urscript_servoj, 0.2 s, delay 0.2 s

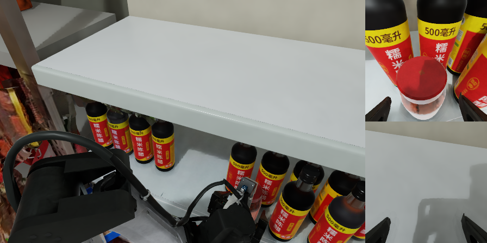R joints -19 67 103 -70 -15 -11, 274 -275 419, 85 -1 -52, 0 -100 1, 92. L joints -68 89 22 40 -37 -16, 229 -57 86, 83 -43 -35, -46 -89 -1, 87. Camera -132 39 638, 76 12 -64, 16 -99 0
servoj([-0.3288, 1.1636, 1.7917, -1.2132, -0.2676, -0.1884]) # right
rq_move(0) # right
servoj([-1.1784, 1.5495, 0.3842, 0.6971, -0.6457, -0.2836]) # left
rq_move(12) # left

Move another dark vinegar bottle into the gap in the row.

servoj([-1.1832, 1.2422, 0.2199, 0.5392, -0.6134, -0.2744]) # left
rq_move(16) # left
